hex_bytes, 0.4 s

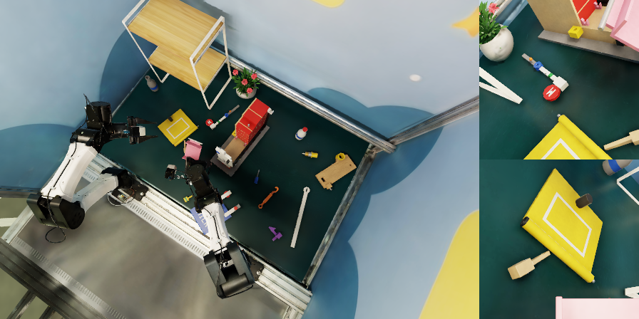R -203 886 187, -47 51 72, 30 -67 68, 3. L -334 823 296, 89 41 18, 1 39 -92, 48. Camera 1007, 1 98 21, 100 -1 0

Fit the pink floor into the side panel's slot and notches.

800800800800800800FFF8B286E9136EEA0BA6D9A6
